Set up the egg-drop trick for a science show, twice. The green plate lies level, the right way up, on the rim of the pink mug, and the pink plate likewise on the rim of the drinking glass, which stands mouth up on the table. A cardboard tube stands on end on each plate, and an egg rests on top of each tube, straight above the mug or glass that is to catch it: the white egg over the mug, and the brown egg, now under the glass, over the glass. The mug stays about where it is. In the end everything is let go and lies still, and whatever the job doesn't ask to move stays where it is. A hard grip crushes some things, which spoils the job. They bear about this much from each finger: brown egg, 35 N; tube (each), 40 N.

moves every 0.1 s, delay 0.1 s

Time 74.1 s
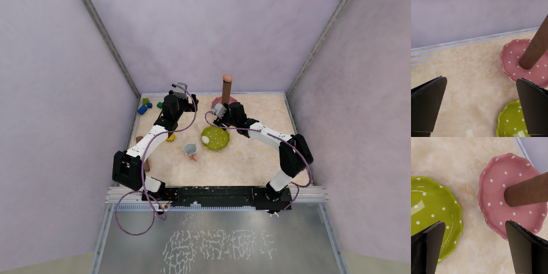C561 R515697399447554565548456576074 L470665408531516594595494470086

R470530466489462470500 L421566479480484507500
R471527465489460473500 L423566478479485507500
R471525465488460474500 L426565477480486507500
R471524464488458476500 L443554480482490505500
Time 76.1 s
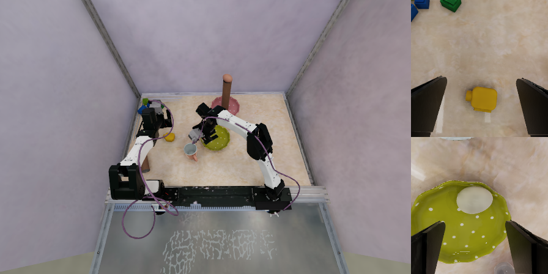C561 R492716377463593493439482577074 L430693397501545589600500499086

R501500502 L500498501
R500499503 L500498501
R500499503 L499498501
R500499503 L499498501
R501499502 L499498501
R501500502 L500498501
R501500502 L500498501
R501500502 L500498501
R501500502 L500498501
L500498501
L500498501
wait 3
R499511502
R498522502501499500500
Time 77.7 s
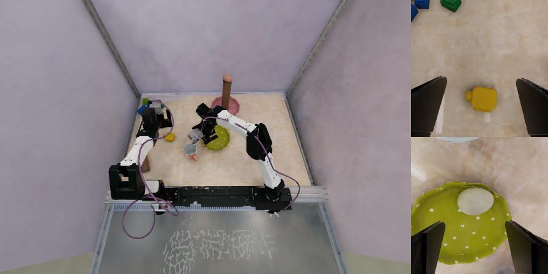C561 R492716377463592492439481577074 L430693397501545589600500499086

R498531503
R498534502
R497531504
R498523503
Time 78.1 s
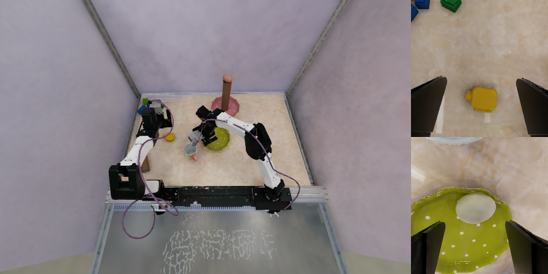C561 R491723378462592493439481577074 L430692397501545589600500499086

R499519503
R499517502
R500518501
R501520500
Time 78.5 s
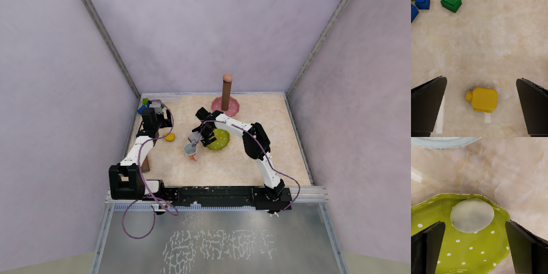C561 R490726379461592494439480576074 L430692397501545589600500499086

R502519499
R502518499
R502517499
R502516499
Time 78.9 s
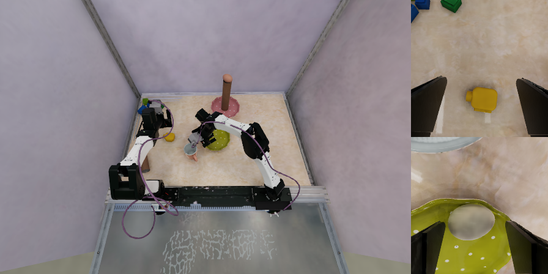C561 R489729379461592494439480576074 L430692397501545589600500499086

R502515499
R503513498
R503510498
R504509497
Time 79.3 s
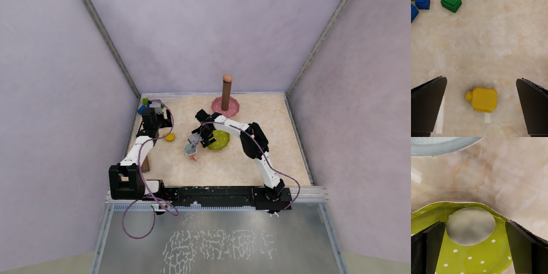C561 R489731380461592494439479576074 L430692397501545589600500499086

R504509497
R504509497
R503508498
R502506499
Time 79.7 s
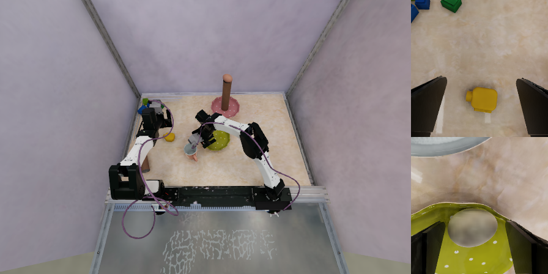C561 R489732379462592493438480576074 L430692397501545589600500499086

R501503499
R501501500
hold
R501501500500500500494 L500499500500500500494
R501501500500500500494 L500499500500500500494
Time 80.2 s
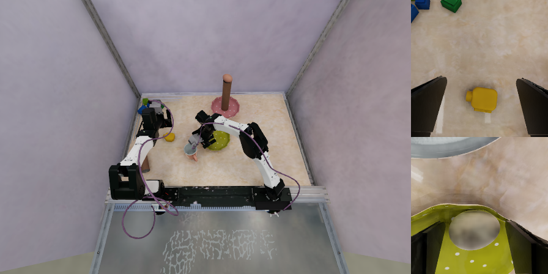C561 R490733379462592493438481576073 L430692397501545589600500499086

R501501499499500500487 L500499500500500500487
R502501498499500499487 L500499500500500500487
R502501498499500499487 L500499500500500500487
R502500498499500499487 L500499500500500500487
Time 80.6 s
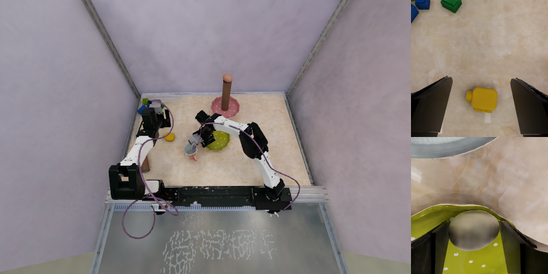C561 R489733379462592493438480576059 L430692397501545589600500499068

R502500498499500499487 L500500500500500500487
R502500498499500499494 L500501500500500500487
R501500498499500499494 L500501500500500500487
R501500498499500499494 L500501500500500500487
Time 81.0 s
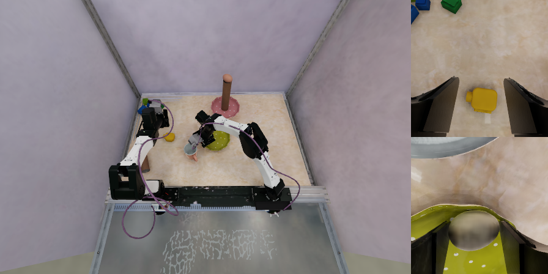C561 R489733379462592493438480576058 L430692398501545590600500499053

R501500498499500500504 L500501500500500500487
L500501500500500500487
L500501500500500500487
L500501500500500500487
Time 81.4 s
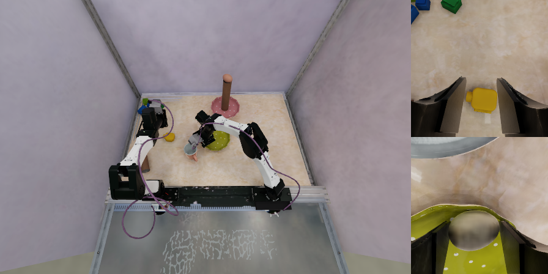C561 R489733379462592493438480576058 L430692398501545590600500499032

L500501500500500500492
hold
hold
hold
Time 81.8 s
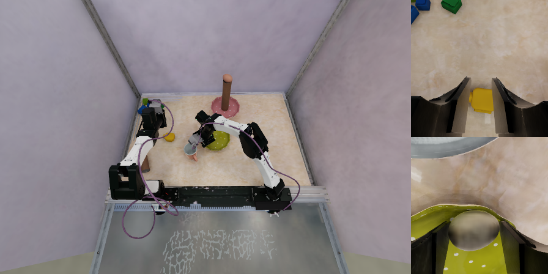C561 R489733379462592493438480576058 L430692398501544590600500499025

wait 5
L508507498495503498500
L516512497490506496500
R501489499 L533522494480512492500
R501477499 L547529491473517488500
R502461498500503500500 L560534487466521484500
R502446499502507502500 L565541480461521482500
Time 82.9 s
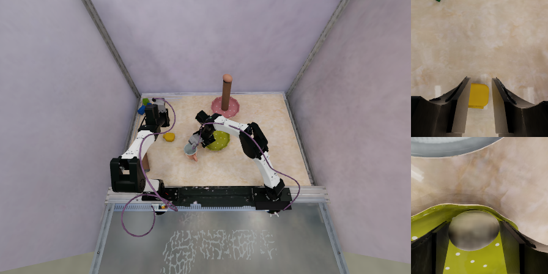C561 R492733377466593490437485576058 L439698399513559579599494489025

R502429501506518508500 L567544475457520481500
R504415502511529512500 L567543471455519480500
R508405502513537517500 L566541468454516480500
R508405504514542519500 L566538466453514480500
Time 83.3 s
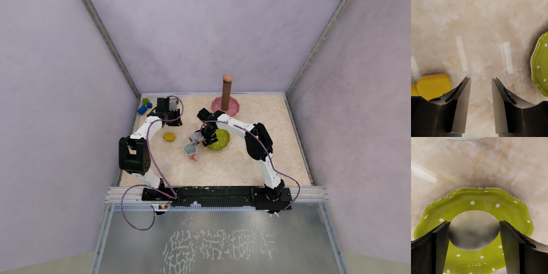C561 R497718373462593496452485586058 L457711398535580548594473478025

R504412505513543522500 L564534465453512482500
R503420505511544524500 L563530464453510482500
R503424504509543526500 L551520465459507485500
R504422505508543529500 L539511466465504488500
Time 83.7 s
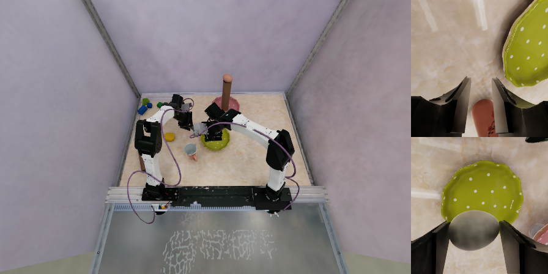C561 R502699370453586517490475596058 L474725395548587512587454482025

R503417506508542532500 L523499470475502491500
R503415506507541535500 L514490476483501493500
R504415505506539537500 L508488480488500494500
R504416504505538539500 L506489483490500495500
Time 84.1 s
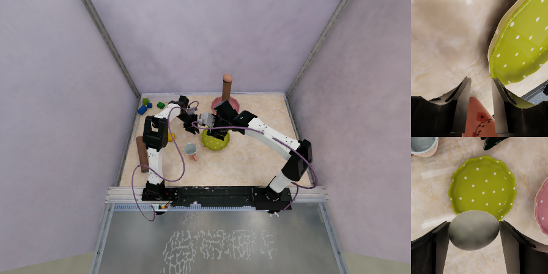C561 R506681367444575536530477593058 L479727392552585499585448488025

R504419504504535539500 L506490485492500496500
R505420505504533540500 L505491486492500496500
R502429507504527535500 L505492488493500497500
R500439508505522530500 L503494490495500498500
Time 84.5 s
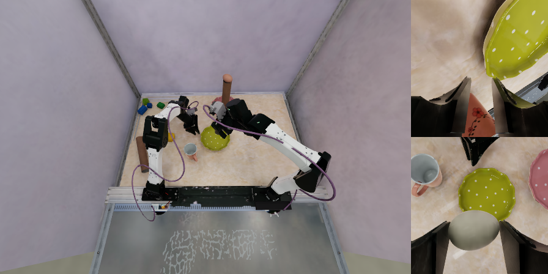C561 R510666364439560551559491580058 L480725390554584495583446491025

R497451511506516523500 L502497493497500499500
R496461513507512517500 L501499496
R496466513508509513500 L501500498
R496467512510507511500
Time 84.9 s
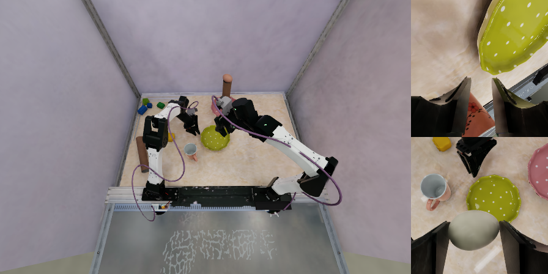C561 R510662364438556555567500575058 L480724388555583492583444493025

R496467512510506511500
R496467512511506511500
R495468511510505510500
R495473509509503508500
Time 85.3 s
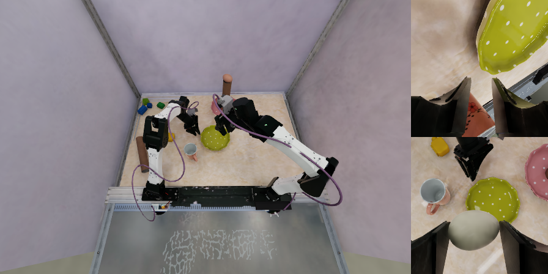C561 R510660365439553559569500572058 L480724388555583492583444492025

R495480506506501506500
R495487505504500504500
R496492503503500503500
R497494501
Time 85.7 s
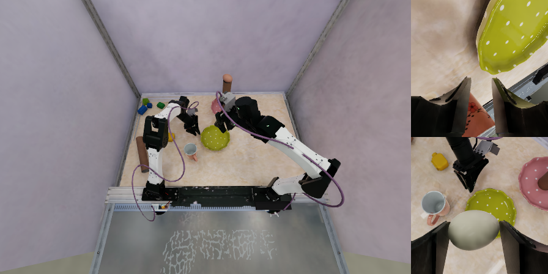C561 R510656367437546563571500571058 L480724388555583492583444492025

R498497500
hold
hold
hold
